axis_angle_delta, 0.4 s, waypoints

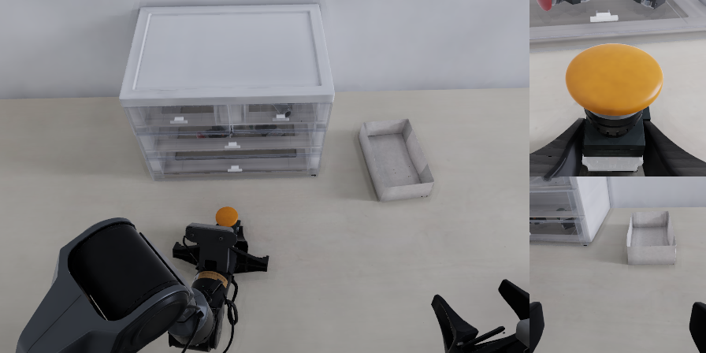R 171 -252 164, 91 23 -35, 20 -97 -11, 98. L 347 91 19, 88 -14 -44, -17 -99 -2, 36. Camera 12 32 697, 56 -1 -83, -2 -100 0

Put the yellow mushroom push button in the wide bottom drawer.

right position: 0.7 0.9 -0.3; rotation: -0.21 0.95 0.23 8.5
left position: -0.2 0.9 4.0; rotation: -0.17 -0.05 0.98 0.7; gripper: 2.9
